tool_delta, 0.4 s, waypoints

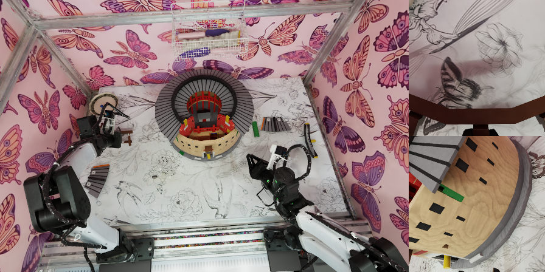R 170 747 273, -43 35 83, 71 70 7, 19. L -394 803 399, 2 81 59, 99 6 -10, 10. Camera 869, -1 90 44, 100 1 0

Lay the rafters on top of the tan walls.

R500500500500500500501 L538518347499493495490
